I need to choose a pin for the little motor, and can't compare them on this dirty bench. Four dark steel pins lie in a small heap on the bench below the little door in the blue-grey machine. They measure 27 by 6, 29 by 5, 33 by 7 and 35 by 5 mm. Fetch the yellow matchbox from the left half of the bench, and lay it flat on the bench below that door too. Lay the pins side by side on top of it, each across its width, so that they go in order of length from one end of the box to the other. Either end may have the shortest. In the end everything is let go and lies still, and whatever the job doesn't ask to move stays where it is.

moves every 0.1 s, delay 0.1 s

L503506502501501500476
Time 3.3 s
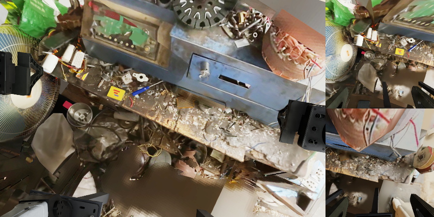C573 R569603276506590542599501484092 L433601300507588546599500485092

L507512504501501500476
L513522507503502500488
L518526507506503499500
L515520503506502499500
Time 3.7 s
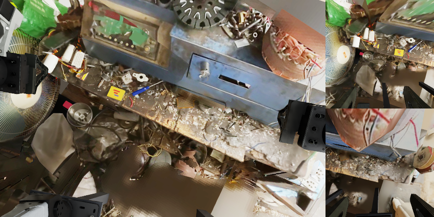C573 R569603276506590542599501484092 L436608303509588546598499482068

L515520503505501499500
L516522506507501499500
L517527506506502499500
L517529506505502499500
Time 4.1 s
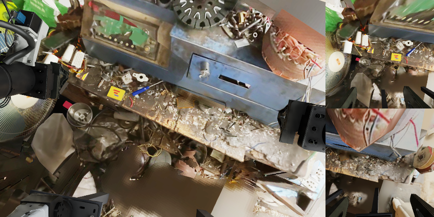C573 R569603276506590542599501484092 L442619305512586550597499478068

L518528507506502499500
L518527507506501499500
L517528506505501499500
L517528508506501499500
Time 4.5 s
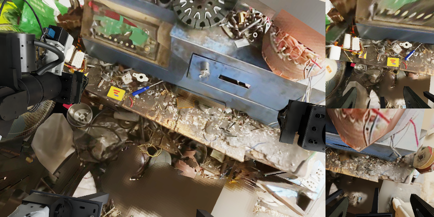C573 R569603276506590542599501484092 L449631309516583553596499473068

L516528508505501499500
L517531508504502499500
L517534509504502500500
L517537508503502500500
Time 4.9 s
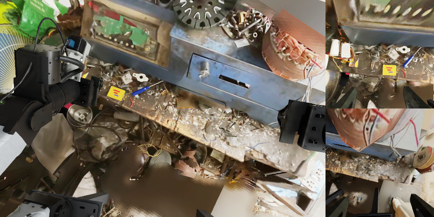C573 R569603276506590542599501484092 L455641312519578559595499470068

L517537507502502500500
L517536508502502499500
L516534508502501499500
L510524504
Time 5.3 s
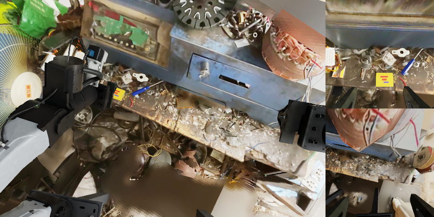C573 R569603276506590542599501484092 L462653315523575562594499466068

L506521501
L504517502501500500500
L503518502
L502518500499500501500
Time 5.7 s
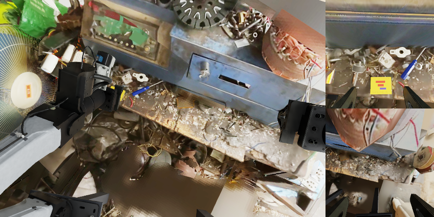C573 R569603276506590542599501484092 L464660316524575562594499465068

L503514501
L503511501
L502509501500500501500
L501509501
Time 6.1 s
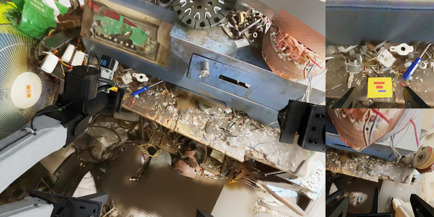C573 R569603276506590542599501484092 L465665316524576561593499464068

L502509501
L502508501
L501505501
L500502501
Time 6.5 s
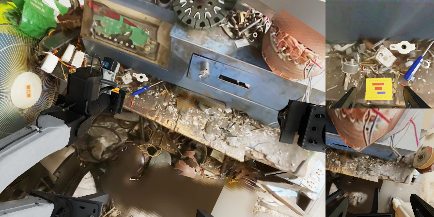C573 R569603276506590542599501484092 L465668316524576560593499464068

hold
hold
hold
hold
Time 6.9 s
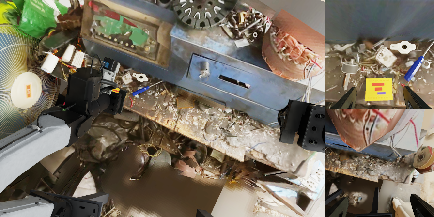C573 R569603276506590542599501484092 L465668316523576560593500464068

hold
hold
hold
hold
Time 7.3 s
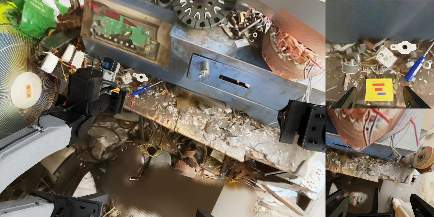C573 R569603276506590542599501484092 L465668316523576561594500465068

L500506500497500501500
L500511500496500501500
L499512501496500501500
L500505502
L500502504499500500500
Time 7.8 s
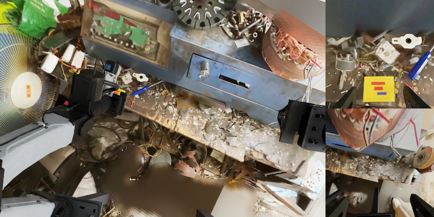C573 R569603276506590542599501484092 L465673315522579557594500465068

L500502505499500500500
L500504505498500500500
L501503506
L501501507499500500500
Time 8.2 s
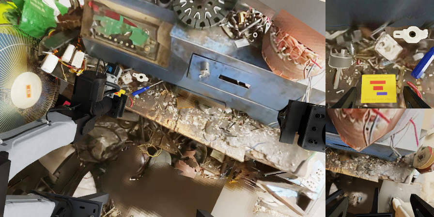C573 R569603276506590542599501484092 L464676314521581554594500465068

L502498508
L502498508
L501498507
L501498506
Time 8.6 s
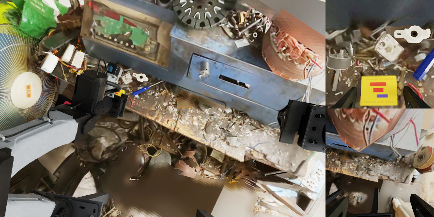C573 R569603276506590542599501484092 L465676314520582554594500465068

L501498506
L501497506
L501498504
L502497503
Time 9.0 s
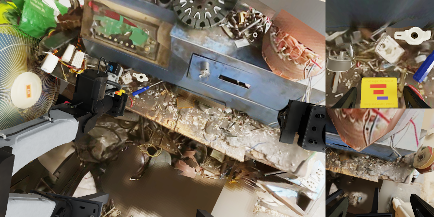C573 R569603276506590542599501484092 L465676315520582554594500465068

L501498503
L501497502
L501497502
L500498502
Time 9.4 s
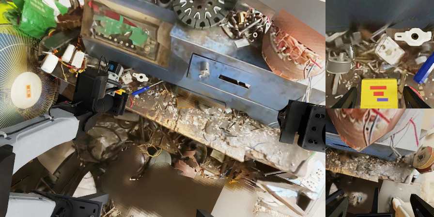C573 R569603276506590542599501484092 L465676315520582554594500465068

L500498502
L500498502
L500498502
L500498502
L500498501
hold
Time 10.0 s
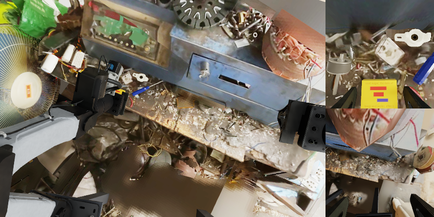C573 R569603276506590542599501484092 L465676316520582554594500465068

hold
L500499500500500500471
L500499500500500500471
L500499500500500500486
L500499500500500500493
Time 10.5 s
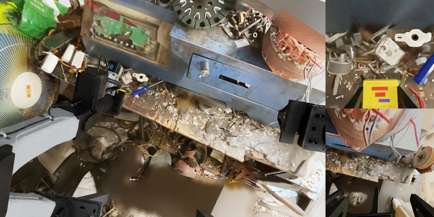C573 R569603276506590542599501484092 L465676316520582554594500465046

L500499501501500500493
L500499501501500499493
L501492503503500499490
L502485504505500498490
L503476507507500498490
L503468508510500497490
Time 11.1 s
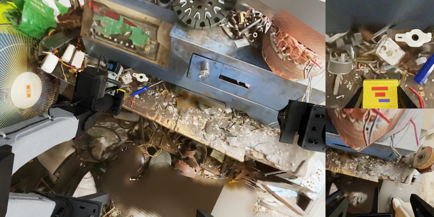C573 R569603276506590542599501484092 L465675316520581555594500465046

L514463497508498497490
L524461484504496498490
L534470479502494499490
L536477484504491499490
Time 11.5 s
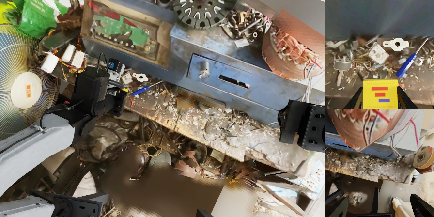C573 R569603276506590542599501484092 L470666313523579557593499464046

L533485485503488499490
L519490490503489500490
L520491493503488500490
L525494491502488500490
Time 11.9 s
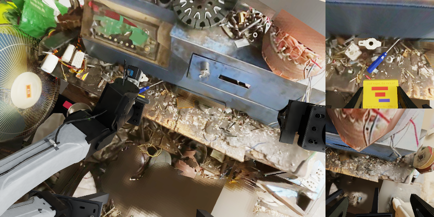C573 R569603276506590542599501484092 L482663306521579558595498468046

L533497487502488500490
L521501491502489501490
L520502492502488501490
L525502490501488501490
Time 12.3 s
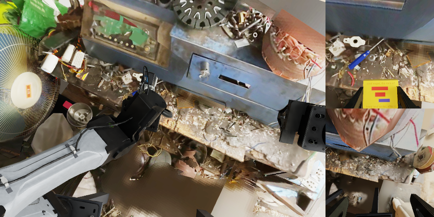C573 R569603276506590542599501484092 L492662301518579559597498474046

L534502488501489501490
L523501492502490500490
L523500494503490500490
L526501492503489500490
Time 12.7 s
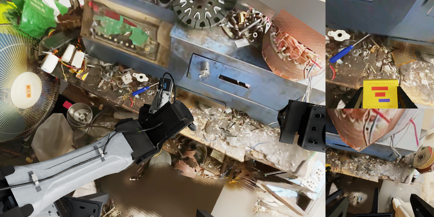C573 R569603276506590542599501484092 L503663297514580558598498480046

L536502489503489500490
L525501492503491500490
L525502494503490500490
L528503494503490500490
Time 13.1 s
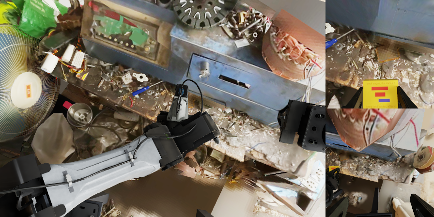C573 R569603276506590542599501484092 L513663293510581558599498487046

L536506492503490500490
L525505492503492500490
L524508496503492500490
L524510498503492501490
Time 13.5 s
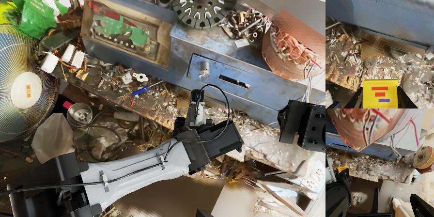C573 R569603276506590542599501484092 L524664290506582557600497493046

L526514498503493501490
L522514495503494502490
L512509497504495502490
L504510500504497502490
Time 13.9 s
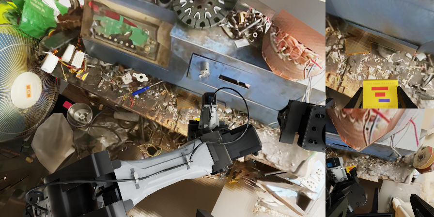C573 R569603276506590542599501484092 L532668288503583556600497499046

L498512500504498503490
L497515500503499504490
L496516500503499505490
L496516499503499505490
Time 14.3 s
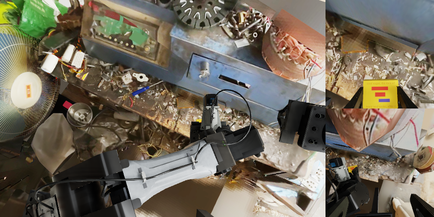C573 R569603276506590542599501484092 L533670288502583556600497501046

L496515499503499504490
L497515500504499504490
L496515499504499504490
L495513499503499505490
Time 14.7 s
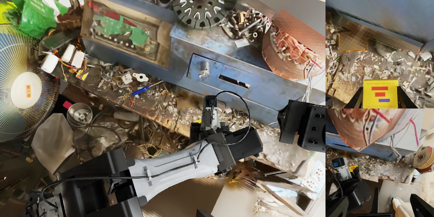C573 R569603276506590542599501484092 L533673288501583556600498501046

L495510498503500504490
L496508499504500504490
L496507499504500504490
L496507499504500504490
L496507498503500504490
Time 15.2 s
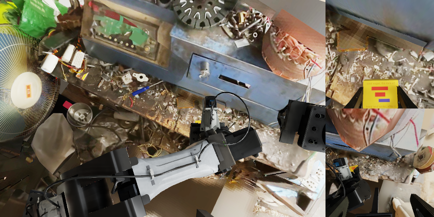C573 R569603276506590542599501484092 L533674289500583556600499501046

L496507498503500503490
L496505499
L495504499
L495504499
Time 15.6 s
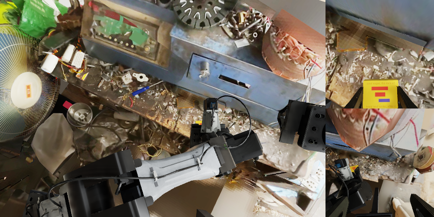C573 R569603276506590542599501484092 L533675288499581559600500501046

L497503499
L499502499
L499502499
hold
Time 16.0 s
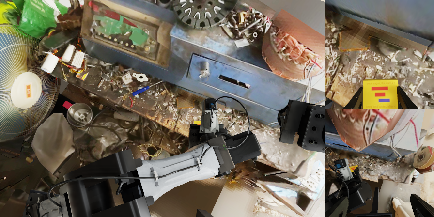C573 R569603276506590542599501484092 L532676288498581559600502501046

hold
hold
hold
L501500499499500500518
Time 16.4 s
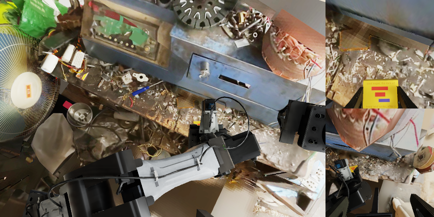C573 R569603276506590542599501484092 L532676288498581559600502501046

L501500499499500500518
L501500500499500500512
hold
hold
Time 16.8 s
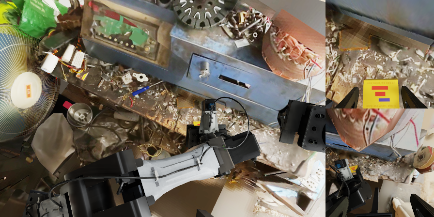C573 R569603276506590542599501484092 L532676288497581559600502502062

L501498500
L503492500500500498500
L505484501501500496500
L507476502502500493500
L509467503503500491500
L500456497502501492500
L492446492502502493500
L489449490502503494500
R498506500501502500460 L478461493501505496500
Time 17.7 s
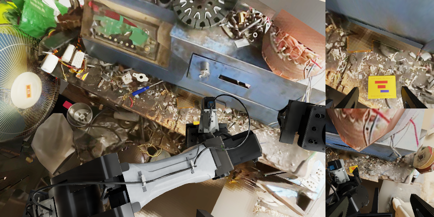C573 R569603276506590542599501484092 L531668287501580560600498501062

R497513500502504500460 L467474496500507498500
R495516499503506500460 L460478498500509499500
R495509497504505500466 L469479502500508499500
R494513496506508500478 L468478504501508499500
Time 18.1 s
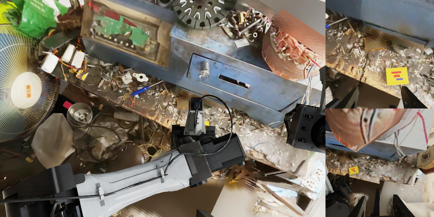C573 R568608277506590542598502482033 L520662285505580559600498496062

R493522497507511500494 L466480503500509499500
R491530495506513500500 L458479503500510500500
R495522495505512500500 L469480503501509499500
R496522496505513500500 L469481502501509499500
